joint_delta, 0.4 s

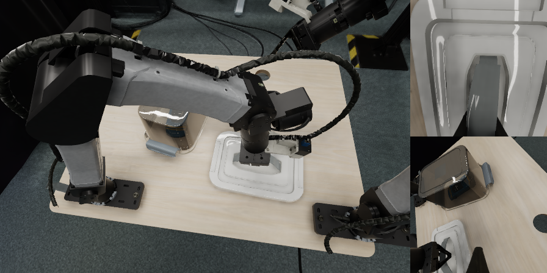R joints 17 103 88 -60 -43 -36, 330 -89 192, -2 71 -70, 85 -36 -39, 0. L joints -70 114 79 -44 4 23, 131 -74 38, 0 -19 -98, -100 4 -1, 23. Camera -81 1 556, 44 12 -89, 13 -99 -6

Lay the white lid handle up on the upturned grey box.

R500500500500500500500 L499491548434509497477
